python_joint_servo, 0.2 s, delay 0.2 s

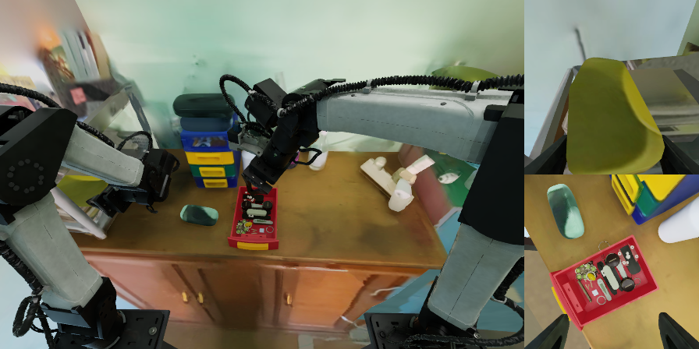R joints 46 105 91 -53 -6 -13, 287 14 161, 18 35 -92, 87 -49 -1, 81. L joints -6 103 42 -10 -77 -70, 304 441 94, 18 96 -22, 98 -19 -2, 82. Camera -90 1 564, 70 2 -72, 2 -100 -1
right.servo_j([0.807, 1.839, 1.584, -0.930, -0.104, -0.234])
right.gripper.move(0.081)
left.servo_j([-0.112, 1.805, 0.733, -0.174, -1.337, -1.216])
left.gripper.move(0.082)

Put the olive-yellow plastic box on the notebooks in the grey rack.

right.servo_j([0.891, 1.991, 1.666, -0.826, -0.155, -0.302])
right.gripper.move(0.080)
left.servo_j([-0.086, 1.821, 0.743, -0.134, -1.364, -1.195])
left.gripper.move(0.041)
